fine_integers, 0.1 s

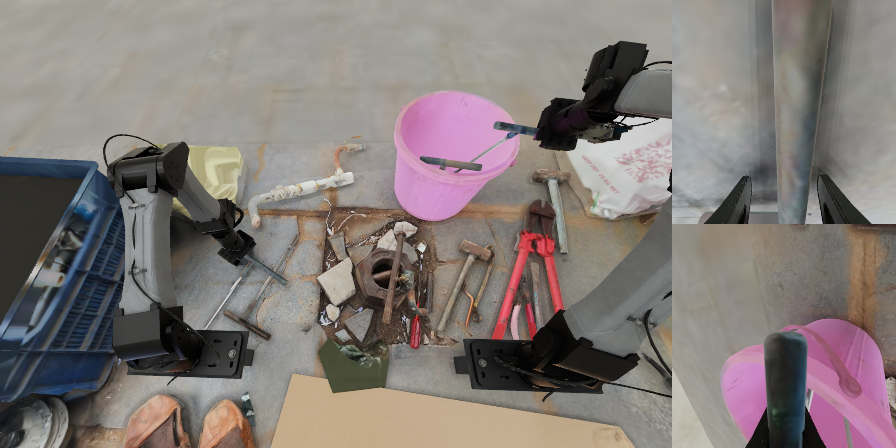R 500 -449 373, 53 -11 -84, -82 17 -55, 18. L 307 367 16, -3 -3 -100, 85 -52 -2, 48. Camera -13 10 863, 47 5 -88, 3 -100 -4
50021,-44907,37265,-17058,21048,-6239,1815,30681,36671,1609,27335,15329,-680,4829

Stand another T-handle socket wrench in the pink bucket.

48745,-44348,34124,-17420,21425,-5423,0,30711,36677,1608,27335,15329,-680,4872
